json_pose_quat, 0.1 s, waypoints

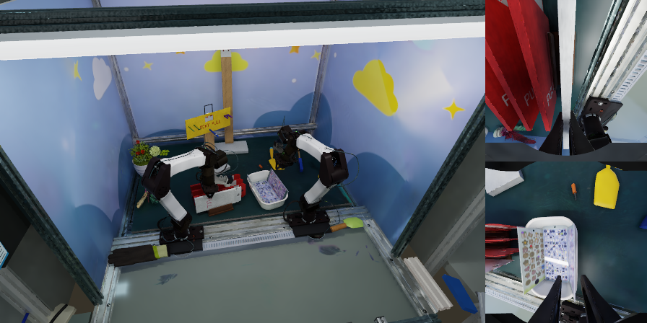R 228 -210 164, 28 20 -94, 20 -97 -15, 30. L 119 158 126, 0 3 -100, -98 -20 0, 9. Camera -795 143 1051, 77 -12 -62, -15 -99 0
{"right": {"position": [0.228, -0.210, 0.164], "rotation": [0.090, -0.981, -0.089, -0.149], "gripper": 0.030}, "left": {"position": [0.119, 0.158, 0.126], "rotation": [0.011, -0.773, 0.634, 0.012], "gripper": 0.009}}

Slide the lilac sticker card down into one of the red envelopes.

{"right": {"position": [0.205, -0.213, 0.163], "rotation": [0.120, -0.969, -0.068, -0.203]}, "left": {"position": [0.120, 0.158, 0.126], "rotation": [0.012, -0.772, 0.635, 0.011], "gripper": 0.000}}
